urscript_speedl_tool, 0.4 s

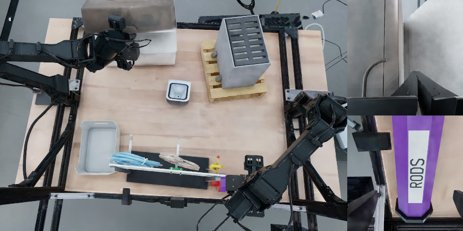R 262 844 -8, 22 97 -3, 8 1 100, 77. L -143 739 495, 48 45 75, 1 85 -52, 0. Camera 942, 0 96 27, 100 0 0

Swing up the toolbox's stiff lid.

speedl(in_tool([0.000, 0.000, 0.000, 0.00, 0.00, 0.00]), a=5) # right
rq_move(6) # right
speedl(in_tool([-0.011, -0.157, 0.011, -0.55, 0.01, -0.30]), a=5) # left
rq_move(255) # left
